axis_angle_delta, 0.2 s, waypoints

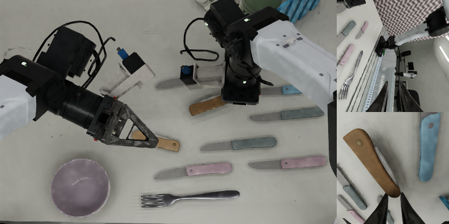R 314 -129 35, -2 -2 -100, 100 -7 -2, 23. L 174 35 195, -39 -90 -20, -27 -10 96, 20. Camera -2 -3 853, 32 1 -95, 1 -100 -1

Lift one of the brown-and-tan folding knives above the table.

right position: -0.5 0.2 5.6; rotation: 0.29 0.03 0.96 14.0; gripper: 0.0
left position: 0.0 0.0 -0.1; rotation: 0.43 0.49 -0.76 0.2; gripper: 2.0
